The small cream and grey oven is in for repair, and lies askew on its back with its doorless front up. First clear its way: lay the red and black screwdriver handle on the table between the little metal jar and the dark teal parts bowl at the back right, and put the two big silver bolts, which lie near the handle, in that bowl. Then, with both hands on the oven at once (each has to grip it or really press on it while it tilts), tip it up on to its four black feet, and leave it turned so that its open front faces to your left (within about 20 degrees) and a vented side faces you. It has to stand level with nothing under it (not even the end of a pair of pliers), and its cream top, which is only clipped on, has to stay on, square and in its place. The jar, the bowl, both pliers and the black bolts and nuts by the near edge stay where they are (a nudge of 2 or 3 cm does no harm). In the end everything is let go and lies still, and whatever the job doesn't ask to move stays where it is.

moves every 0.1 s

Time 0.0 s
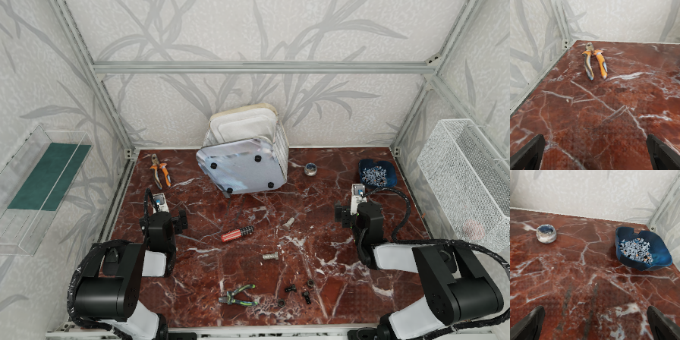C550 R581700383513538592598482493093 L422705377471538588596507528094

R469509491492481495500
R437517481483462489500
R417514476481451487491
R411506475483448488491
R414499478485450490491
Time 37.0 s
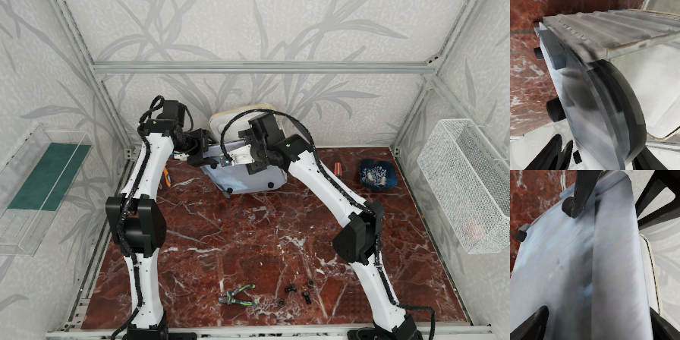C550 R489664407455564562477424561086 L468670409559571537493458591061

R500495500
R500495500
R501495500
R501496500
R501497500
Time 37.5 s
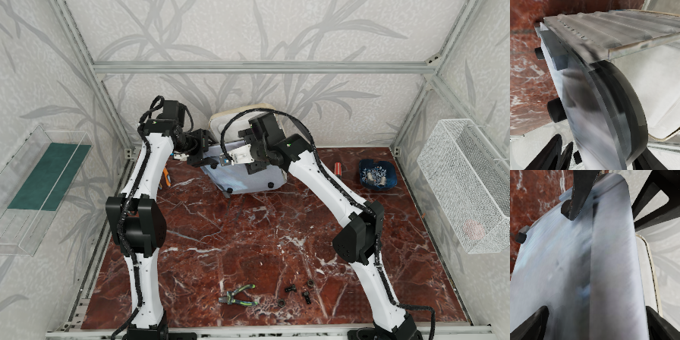C550 R488664406454563562477424561086 L468670409559572537493459591061

R501498500
R501498500
R501498500
hold
R501498500
hold
R501498500
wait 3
R500497501502501501495 L500499500501500500495
R500495502502502502495 L500499500502500501495
R500494499502503503494 L501500497502501502494
R502492497503505505494 L501500495502501503494
R505492494503506507494 L502500490502501505494
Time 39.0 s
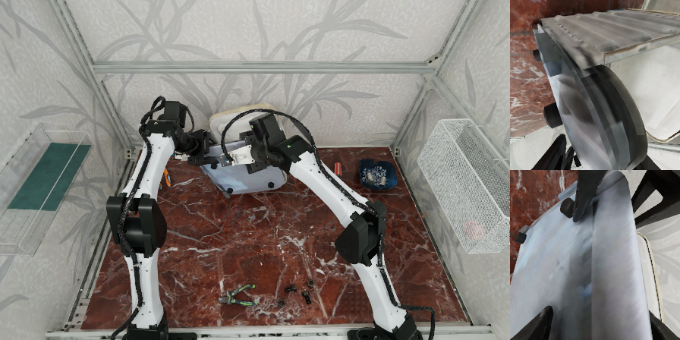C550 R489664406454563563479424561076 L468672409559572537494458591052

R508492490502508508494 L504498484501501506494
R509494486501508509494 L506494479502502508494
R509496483500509510494 L507492475502502509494
R510499480499508511494 L507494472501502510494
R509502477498508512494 L508496469500502511494
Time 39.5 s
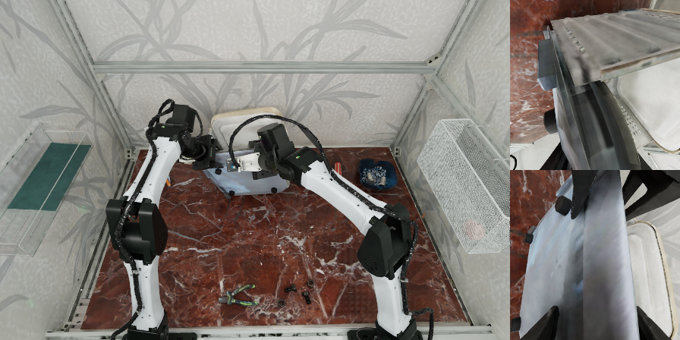C550 R495664399455561566490424564065 L473672403554576536501457590042

R508504476497507513494 L508498469499502511494
R508506476496506514494 L507499470498501512494
R506508476495505513494 L506500471499500511494
R506511475495505513494 L505501472500500510494
R503512475495504511494 L502501472501499508494
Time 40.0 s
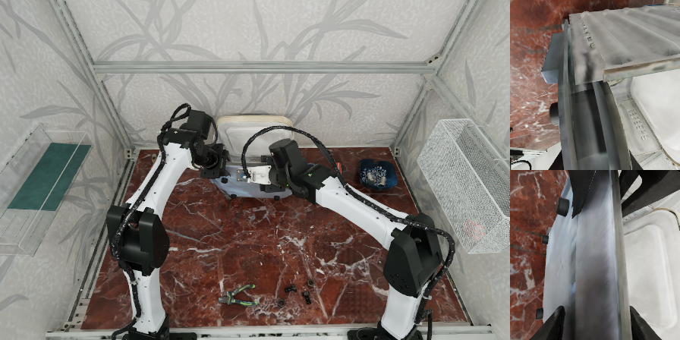C550 R502668389455560566503427569054 L479673394546582533510458590032

R501512474495503511494 L500501475502499507494
R498512474495502510494 L499502477503498507494
R498513474495502510494 L499502479505497506494
R497515475495501510494 L499502481509497505494
R497515476496501511494 L499501483513496505494
